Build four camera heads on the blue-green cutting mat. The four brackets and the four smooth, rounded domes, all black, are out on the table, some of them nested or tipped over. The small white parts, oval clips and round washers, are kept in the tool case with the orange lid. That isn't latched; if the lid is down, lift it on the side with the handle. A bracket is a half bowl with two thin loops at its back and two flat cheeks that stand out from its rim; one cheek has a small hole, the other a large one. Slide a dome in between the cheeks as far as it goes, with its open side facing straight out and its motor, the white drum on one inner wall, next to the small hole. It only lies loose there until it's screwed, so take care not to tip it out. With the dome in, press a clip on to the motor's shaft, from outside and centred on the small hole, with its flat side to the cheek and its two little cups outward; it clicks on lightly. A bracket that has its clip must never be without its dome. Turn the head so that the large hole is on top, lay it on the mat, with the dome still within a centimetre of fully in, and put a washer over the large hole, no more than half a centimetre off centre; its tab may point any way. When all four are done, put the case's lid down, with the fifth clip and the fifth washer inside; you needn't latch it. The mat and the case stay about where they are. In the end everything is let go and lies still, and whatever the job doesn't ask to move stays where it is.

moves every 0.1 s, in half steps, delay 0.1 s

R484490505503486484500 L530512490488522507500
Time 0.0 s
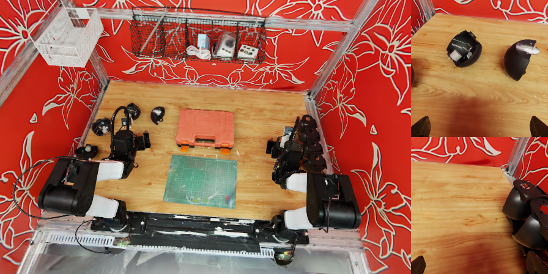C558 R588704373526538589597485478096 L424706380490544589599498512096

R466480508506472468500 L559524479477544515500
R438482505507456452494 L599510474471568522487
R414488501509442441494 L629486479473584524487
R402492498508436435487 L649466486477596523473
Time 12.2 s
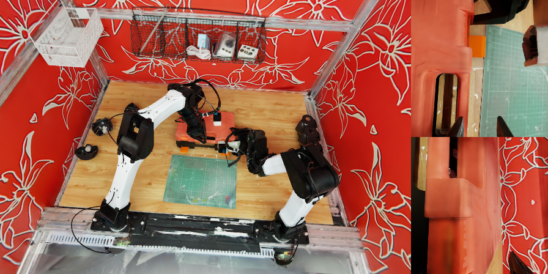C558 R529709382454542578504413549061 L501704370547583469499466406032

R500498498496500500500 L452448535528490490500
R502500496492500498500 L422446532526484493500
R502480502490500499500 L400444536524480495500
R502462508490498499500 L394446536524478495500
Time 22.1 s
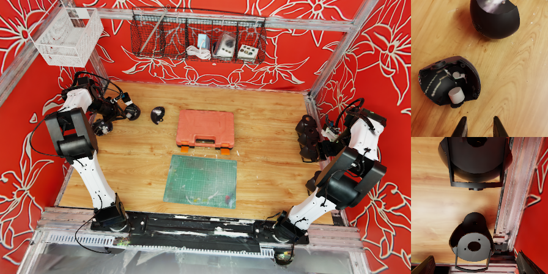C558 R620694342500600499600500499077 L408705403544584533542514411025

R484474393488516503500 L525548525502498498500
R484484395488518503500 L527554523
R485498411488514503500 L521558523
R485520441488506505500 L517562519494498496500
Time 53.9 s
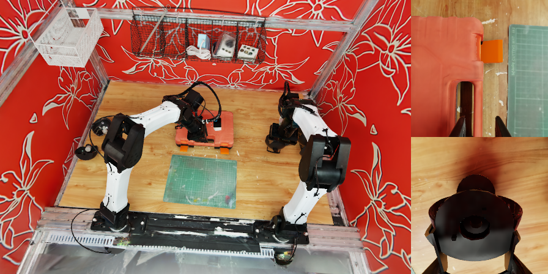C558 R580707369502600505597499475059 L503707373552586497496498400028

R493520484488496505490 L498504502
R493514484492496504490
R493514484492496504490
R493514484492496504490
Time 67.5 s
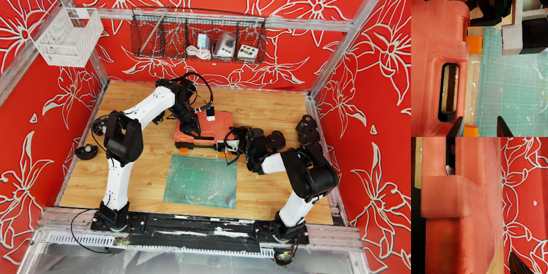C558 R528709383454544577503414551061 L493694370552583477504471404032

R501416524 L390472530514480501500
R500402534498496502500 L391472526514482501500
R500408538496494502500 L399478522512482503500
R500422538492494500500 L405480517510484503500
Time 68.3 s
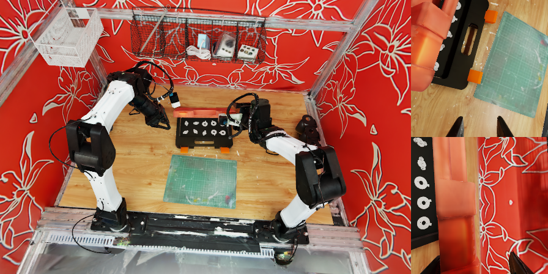C558 R529684399454544577506415552061 L464681373556583493527474407032

R505476560488494497505 L469508520510498505500
R505486560488494497505 L475510521510500505500
R507498554486494497506 L481510523512502503500
R507506552486494497500 L483514523510502503500
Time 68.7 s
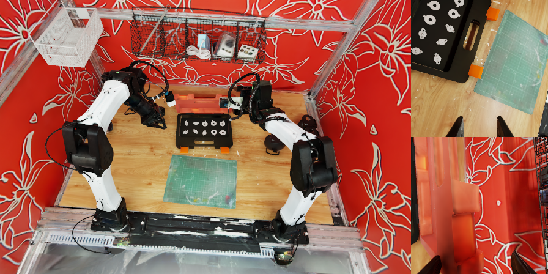C558 R529676412453544577507415553066 L461680372556583494529473408032

R509514546486494495500 L485514523512502503500
R508518544486494495500 L487514523510502503500
R506522536486494495500 L487514523510502505500
R506524528486494495500 L487512523510500503500
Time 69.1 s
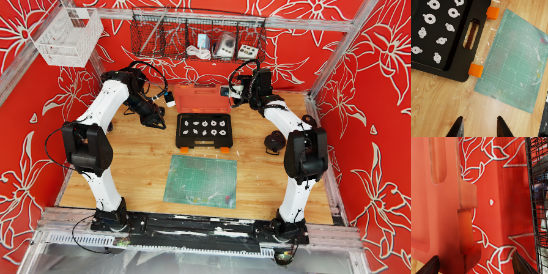C558 R530673423453544577507416553068 L460680372556583494529474408032

R503528518486494497500 L491510521508500504500
R503530510486494497500 L495510514506500502500
R500532504486494497500 L498506508
R500532500488494497500 L500506504
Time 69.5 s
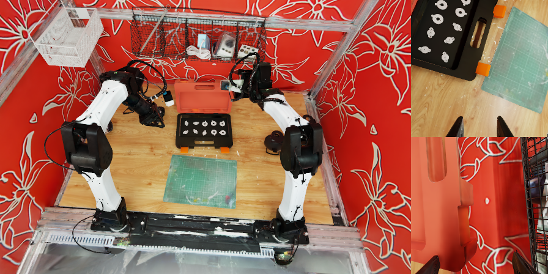C558 R530672429454545577507416554068 L459681375555584497529478407032

R500530496488494497500
R502530492488494497500
R501528490490494497500
R501528488490494497500
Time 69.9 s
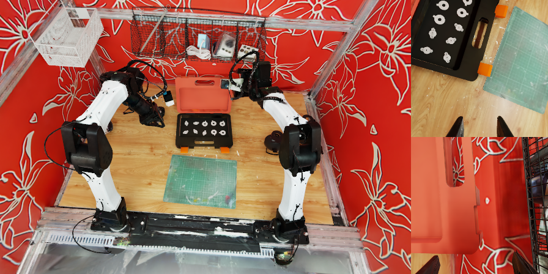C558 R530672430454545576507416554068 L459681375555584498529479407032

R499528488490494497500
R499530488490494497500
R499526490490496497500
R500522492492496498500
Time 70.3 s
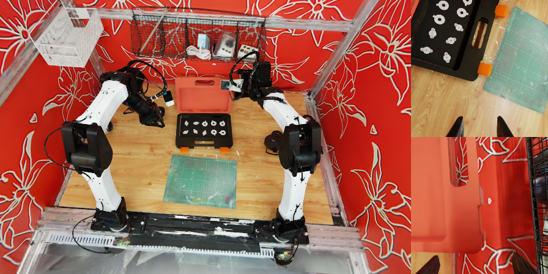C558 R530673430453547575506417556068 L459681375555584498529479407032

R500514496
R500504498
hold
hold
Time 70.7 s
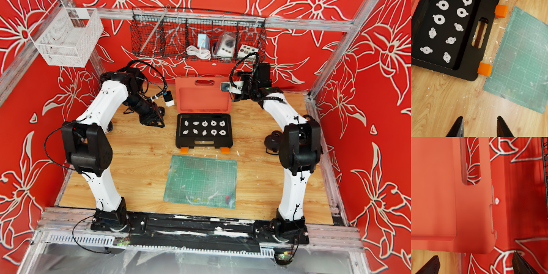C558 R530676429452550572505419559068 L459681375555584498529479407032

R500496502
R500496502
R500496502
R500496502
R500496502
R500496502
hold
R505490490 L511508521504494502500
R511486477 L523516545508490502500
R520476465 L546536570514488503500
R527466452 L567548584518490503500
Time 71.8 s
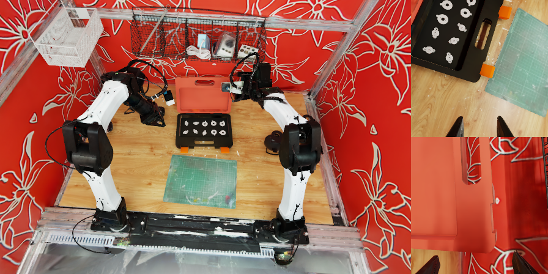C558 R531677428452551572505420560068 L460683378554584499532479408032

R522454459 L583554593522492503500
R512454469 L586554601526490503500
R503472478 L584550607528488502500
R501490482 L587542613532488502500
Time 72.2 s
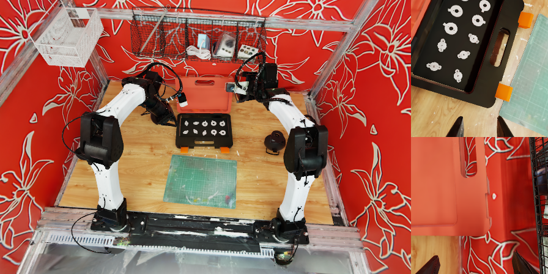C558 R535673425453549573506419558068 L470694385553585502534481408032

R507494484496508502500 L589534615532490500500
R513496485492516504500 L590532613532490500500
R530502472485534513500 L580530602530492498500
R548506459477552519500 L571526590528494498500
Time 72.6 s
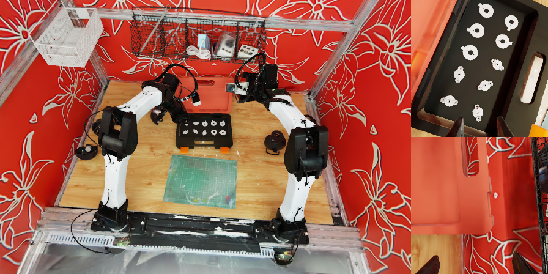C558 R536674424454551573508420560068 L484707399550586510537489408032

R560514433467568526500 L550522565524496497500
R568512420464578530500 L535516552520496497500
R569516408460584534500 L522508535516498497500
R567522402458586534500 L516508527514498499500
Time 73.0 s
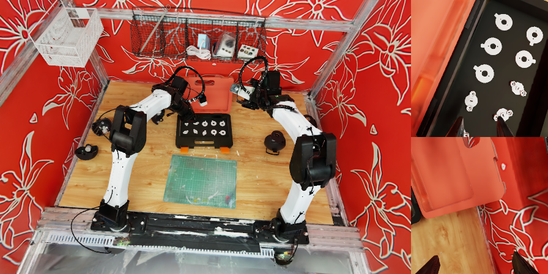C558 R543676416468557575529430565068 L489713405550585515539493408032

R566528400456588535500 L513506521512498499500
R566534396454590535500 L513504515510498499500
R568538394454590535500 L513502513508500500500
R568538390454590533500 L513500513508500500500
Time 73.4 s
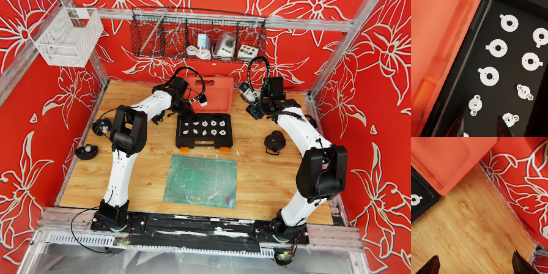C558 R554679402489570570568454557068 L490715407550585517539495408032

R568538388452588533506 L513498513510500499500
R570536386452588531506 L513498513510500499500
R570532386452588531505 L511498511508500500500
R570524390454588529500 L508496508
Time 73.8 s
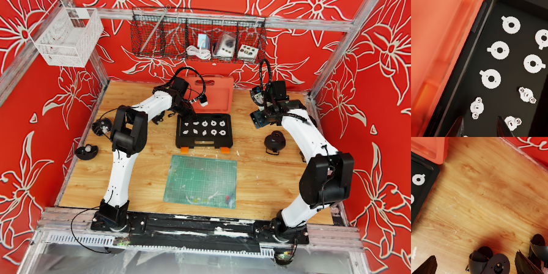C558 R562685387501584554592478534074 L490715408550584519539497408032

R568514398459584526500 L502498506
R565506404463580524500 L500498504
R558506421471568520500
R550506435477556515500
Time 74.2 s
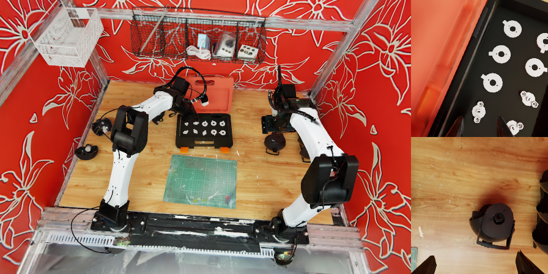C558 R573689374507594533600493497075 L491715408550584520539499408032

R534514456484538509500
R520522469488524507500
R509526477490514503500
R503532480490508501500
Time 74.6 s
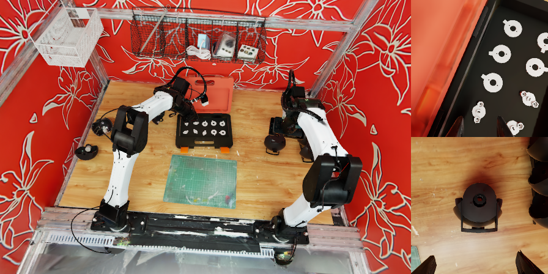C558 R579691369507596525598498479075 L491715408550584520539499408032

R501524486492506500500
R503520488494506498500
R503516490496504498500
R503516490494504498500
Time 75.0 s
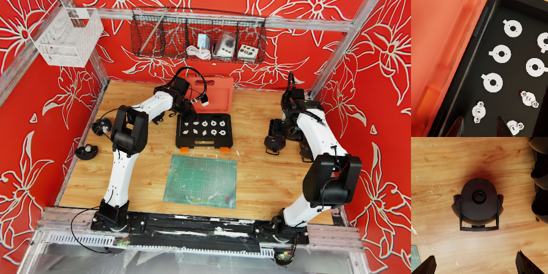C558 R579693368507597524597499477075 L491715408550584520539499408032

R503514490494504498500
R503512490494504498500
R503512490494502498500
R503510490
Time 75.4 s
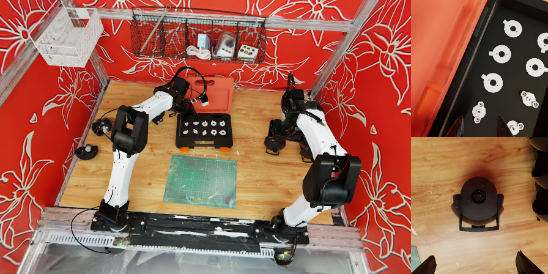C558 R579693368507597523597499476075 L491715408550584520539499408032

R502508492
R502504494
R502502496
R504500498
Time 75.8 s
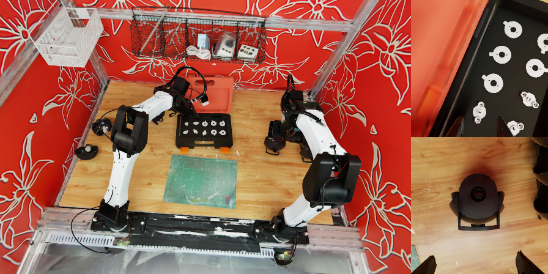C558 R579694367507597522597498476075 L491715409550584521539499408032

hold
hold
hold
hold
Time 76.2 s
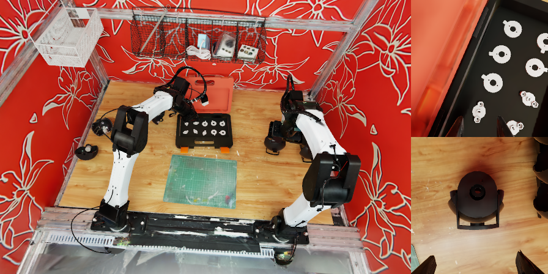C558 R579695366507598521597498476075 L491715409550584520539499408032

hold
R501506510502498502500 L502506504
R501516518502498506500 L504512508504502498500
R505534524500498506500 L502528506
R508548528500498508500 L500542502502502500500
R503552524500498506500 L500548498
R499550520502496506500 L498552496
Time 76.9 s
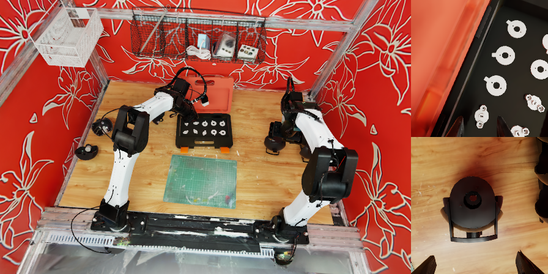C558 R581700368507598518597498474075 L492717409550584521539499408032

R495540516504496506500 L498546496
R495536516504496506500 L500538496
R495528514504496504500 L500530496
R495524510502496504500 L498526496500502500500
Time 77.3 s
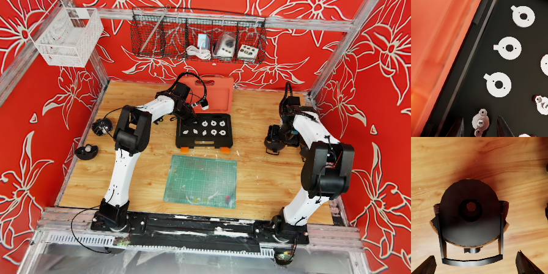C558 R581707369506598517597498474075 L491723409550584520539499408032

R494516508502496504500 L498522496
R494508506502496504500 L500518496
R494504506504496504500 L500512496
R494504504502496504500 L500508498
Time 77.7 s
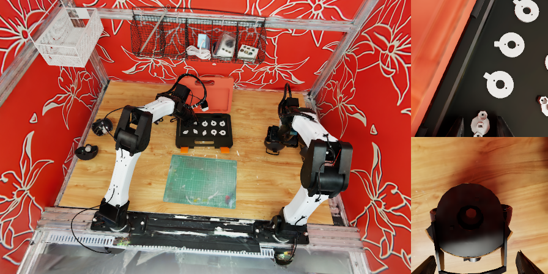C558 R582709370506598517597498474075 L491725409550584520539498408032

R494504504502496504500 L500508498
R494502504502496504500 L500508496
R494502502502496504473 L500508496
R496502500500498502473 L498508496
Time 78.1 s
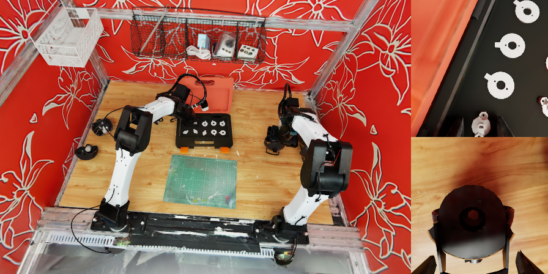C558 R581709370506598517597499475075 L491725409550584520539499408032

R498502498500498502485 L498508494498502500479
R498502494498498502491 L498506492498502502479
R497494490496498502491 L495506490496500502488
R497486486494498500491 L495506490496500502495
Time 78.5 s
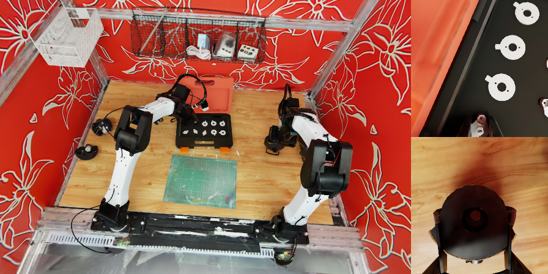C558 R581710370505598518597500475059 L492725409551583521539500408017

R497464486 L493502488494500502495
R497442490 L493500486494500504495
R496420500504496500490 L493488484492500504505
R495404514514492497490 L495474484492500504500
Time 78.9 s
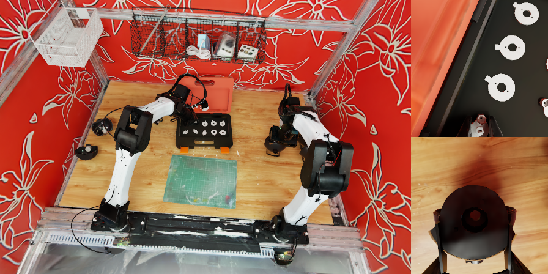C558 R581707369504599514597500476059 L492725409551583521538500408017

R476394505526482497490 L495452486492498502500
R462380494538474496490 L499430488492496500500
R441368483548466497490 L508398492489486489500
R426370474552460497490 L518370499491476476500
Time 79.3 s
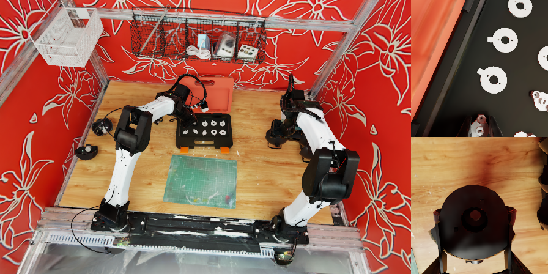C558 R578694370503597525599501484059 L491725406549586515539494408017

R422380474554458501490 L521328489486462461500
R425384478554458503490 L521296477483450449500
R425382484556458507490 L516280457475444441500
R423374486561458509490 L511286445466442438500
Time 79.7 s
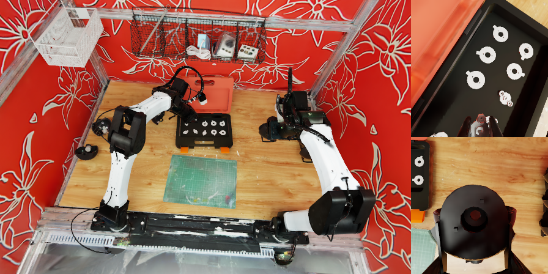C558 R567677364495588547600503505059 L492709402557581515552479417017

R419370485563456514490 L507296446460444434500
R417368483563456516490 L505306446456446434500
R417364483563456520490 L505308444452452435500
R415362481561454525490 L507304442450456437500
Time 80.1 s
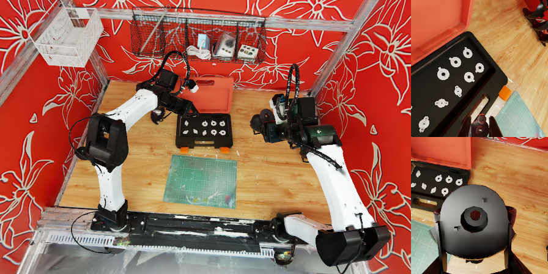C558 R556662359478573565596505527059 L492684392572567518563449441017

R415358479562454529490 L505302438446462437500
R414354475562454531490 L502302434444466439500
R414348471562454535490 L498308428441472441500
R416344467562454537490 L498310426437478443500
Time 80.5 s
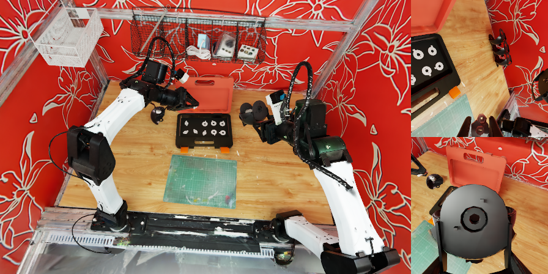C558 R545646355456553573588507547059 L492660383584551518554421471017

R418342463560456541490 L496306424435484448500
R420340458558456543490 L496298422437488449500
R423342456555458545490 L493294418437492453500
R429342454553458547490 L489298410435496456500
